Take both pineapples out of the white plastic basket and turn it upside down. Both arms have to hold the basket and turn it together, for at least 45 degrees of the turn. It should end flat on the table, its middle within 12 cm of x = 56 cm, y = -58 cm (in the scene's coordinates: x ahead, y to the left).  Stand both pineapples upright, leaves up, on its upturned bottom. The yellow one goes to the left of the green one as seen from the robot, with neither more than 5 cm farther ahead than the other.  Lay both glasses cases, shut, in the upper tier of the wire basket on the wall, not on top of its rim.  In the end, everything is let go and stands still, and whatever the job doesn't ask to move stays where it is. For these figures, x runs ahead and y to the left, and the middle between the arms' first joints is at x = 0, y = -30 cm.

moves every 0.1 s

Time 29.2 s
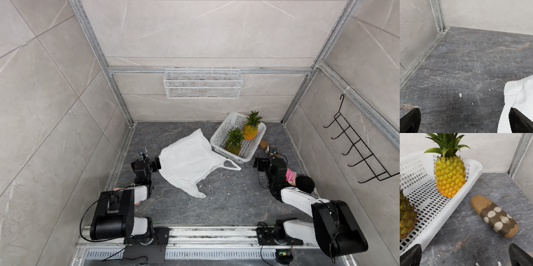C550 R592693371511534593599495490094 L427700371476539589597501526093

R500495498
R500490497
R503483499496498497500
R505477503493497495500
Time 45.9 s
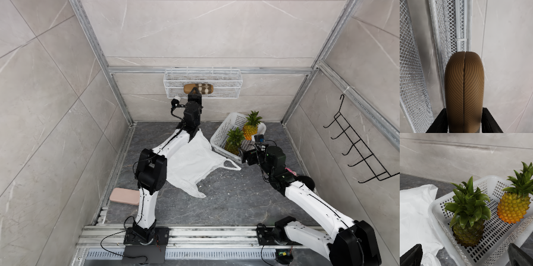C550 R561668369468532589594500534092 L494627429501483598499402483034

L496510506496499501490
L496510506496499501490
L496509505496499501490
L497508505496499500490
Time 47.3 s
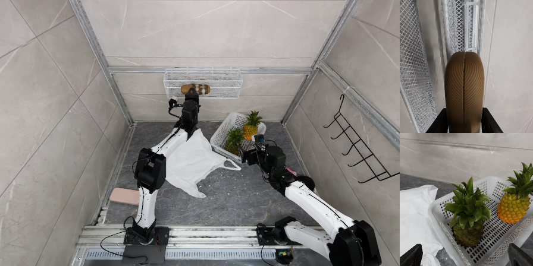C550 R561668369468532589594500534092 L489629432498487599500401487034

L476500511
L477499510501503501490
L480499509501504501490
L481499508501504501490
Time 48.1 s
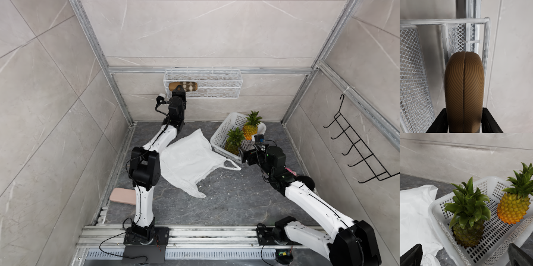C550 R561668369468532589594500534092 L473629438497487599500401487034

L505498509500503500490
L506499511
L504500511
L503500510
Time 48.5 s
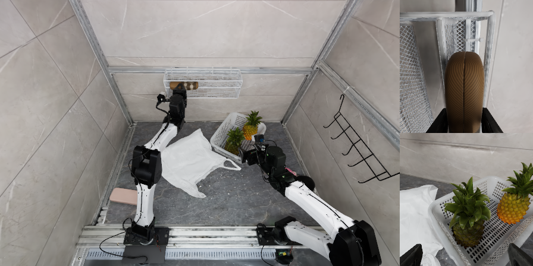C550 R561668369468532589594500534092 L474629441498487599499401487034

L502500509
L502500507
L502501504
L502501502
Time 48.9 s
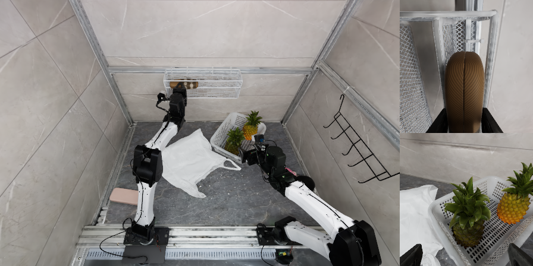C550 R561668369468532589594500534092 L474628442498487599499401487034

L502501502
L502501502
L502501502
L502501501
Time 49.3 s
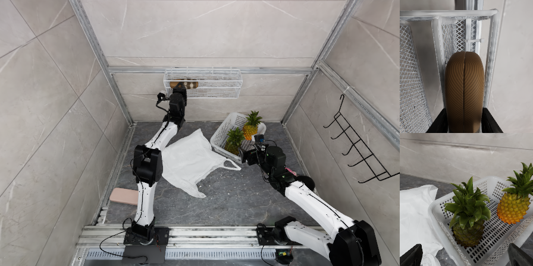C550 R561668369468532589594500534092 L474628443499487599499401487034

L502501501
hold
hold
hold
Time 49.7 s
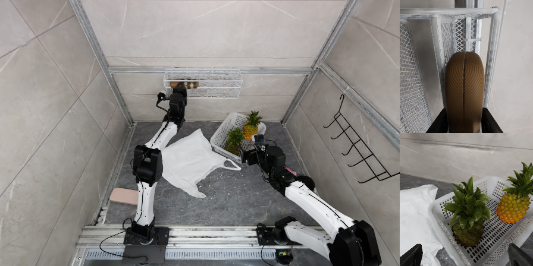C550 R561668369468532589594500534092 L475628443500487599499401487034

hold
R498503508 L501501500500500501540
R496507516 L500501500500500501540
R491513534 L501501500500500501540
R486512548504501501500 L500502500500500501517
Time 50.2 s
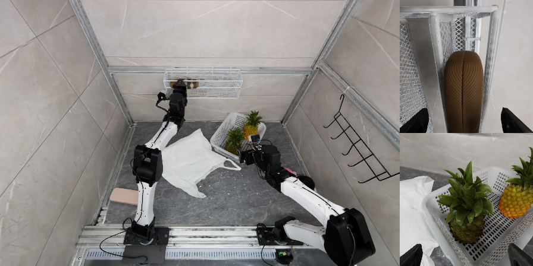C550 R560677374470540587594500533092 L475628443500486599499401486080

R481505557507501502484 L500502500500500501512
R479496561510500503484 L500502500
R481487556512500504479 L499502500
R482484550512500504487 L499503500
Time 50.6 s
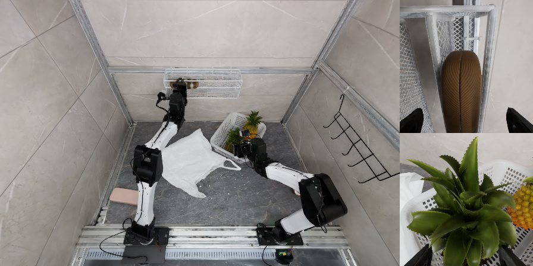C550 R555687390470541586594500533068 L475628443500486599500401486088

R487483537511500504493 L499504500
R490483529510500503500 L499503500
R494482518509500503500 L499504500
R495481513508500502500 L499504500
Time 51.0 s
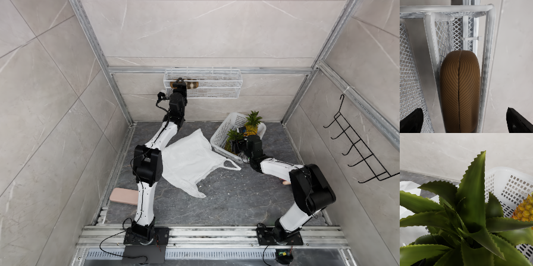C550 R552687396470538587594500533065 L475628443500486599500401486088

R497481510507500502500 L499504500
R497482509506500502500 L499502500
R497483509506500502500
R497483508505500502500
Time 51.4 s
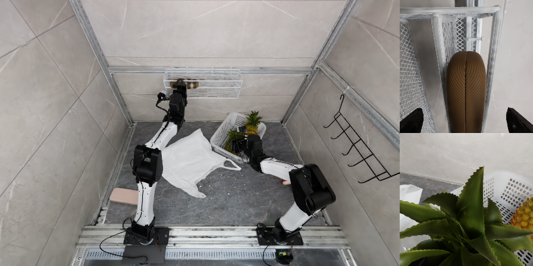C550 R552686397469536588594500533065 L475629443500486599500401486088

R497486507505500501500
R499493504
R500499502
hold
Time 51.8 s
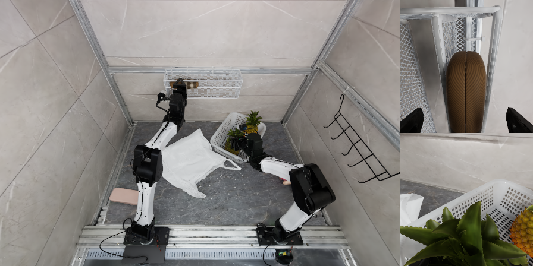C550 R552683399469532590594500533065 L475629443500486599500401486088

hold
hold
hold
R500500499499500500460 L502498494500493498500
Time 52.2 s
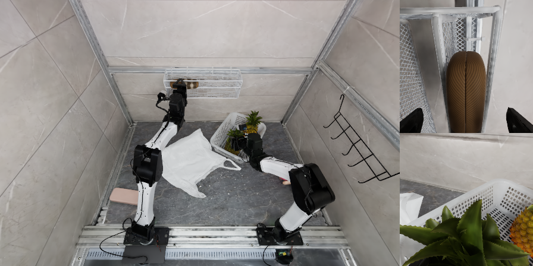C550 R552683399469532589594499533065 L475629443500486599500401486088

R500500499499500500460 L504496488500485496500
R500500499499500500460 L507498481499479494500
R500500499499500500469 L512499476499477494500
R500500499499500500470 L513499474499479494500
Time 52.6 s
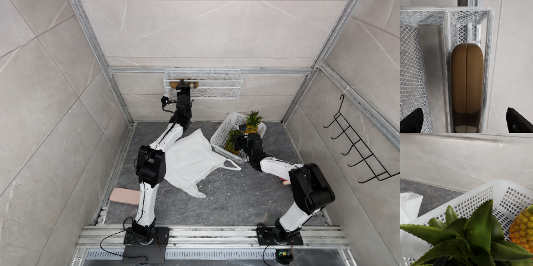C550 R552683399469532590594499533031 L478629439484488598499401487088

R500500499499500501470 L506500474499479494500
R500494499499500501470 L498499479499482495460
R500487499 L496498483500485496460
R500472499 L496497488500490497460
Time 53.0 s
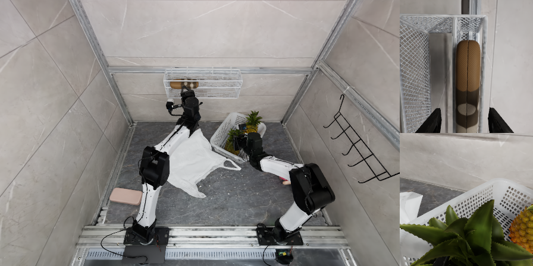C550 R552683399469534589594499533030 L479630434468490594498401488044

R500456498 L498496492500494498468
R507436497503502502490 L501498500500501500478
R514420497505503502490 L504501507500506501493
R529420495505507502490 L505499513501513502500
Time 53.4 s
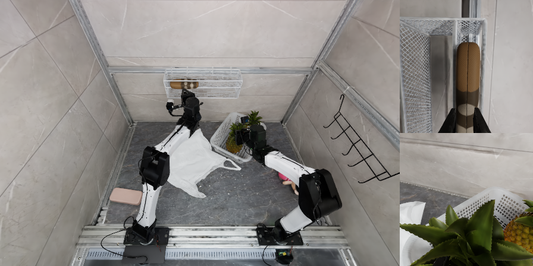C550 R554668400471535589595499532030 L479630434469489595498401488017

R541428493503509502490 L507498518501519503500
R555447491501512501490 L504498521501521504500
R563460490500514500490 L506498521502522504500
R569470492500516500490 L511499519501522504500
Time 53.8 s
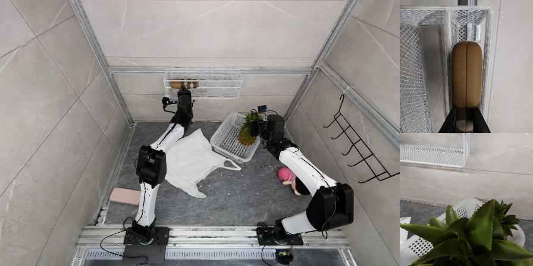C550 R572652399483534592598499518030 L477629440486487598499401487017

R571472495501516501490 L515499518501521504500
R572474499503517501490 L515501517500520504500
R573476502504517500490 L514503516500518503500
R572479506505517500490 L512503511499513502500
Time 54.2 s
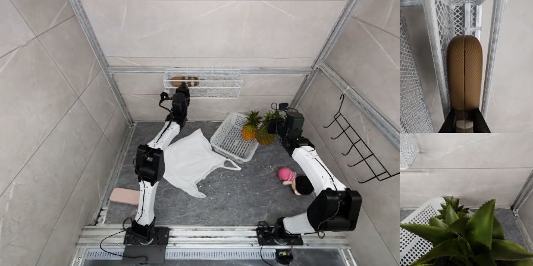C550 R594650399501537593600499500030 L479628444501485599500401485017

R571482511506516500490 L511504507499509502500
R570490522505515500490 L508498496499495498500
R569498529504514499490 L505491486500482495500
R565501537505512499490 L499494477499470492500
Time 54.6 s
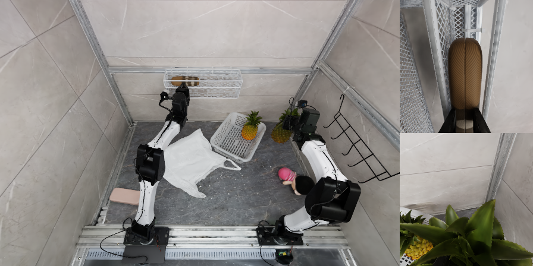C550 R622652405520539590598499478030 L479628443497486599499401486017

R563501542507511498490 L501496468498464491500
R554503540508508498490 L495497469499474493540
R546506537509507497490 L486496474500485496540
R532516527509505497490 L479497471500497499540
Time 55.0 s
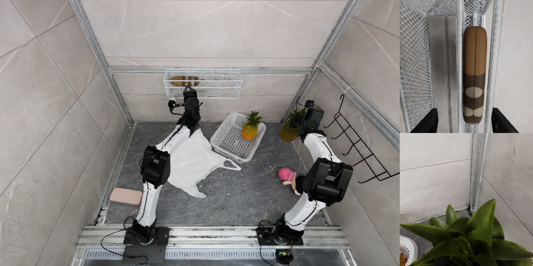C550 R639661415529541586595499469030 L484632437479490597499401489056

R522522522510503497490 L475490465502505501537
R512527514510502497490 L472486456501511502527
R506535508509501497490 L473484453500515503509
R504535505508501497490 L470495453492514505500
